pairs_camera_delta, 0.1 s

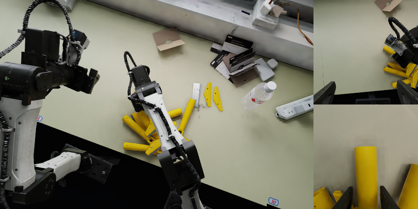R -55 -11 921, -15 11 98, 91 -37 18, 41. L -221 -97 669, 19 -19 96, 91 39 -11, 94. Camera 932, 0 -22 -97

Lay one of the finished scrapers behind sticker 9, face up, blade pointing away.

R: position x=+4 y=-6 z=-3 rotation rx=+1.1 ry=+1.3 rz=+1.3 grip=-41
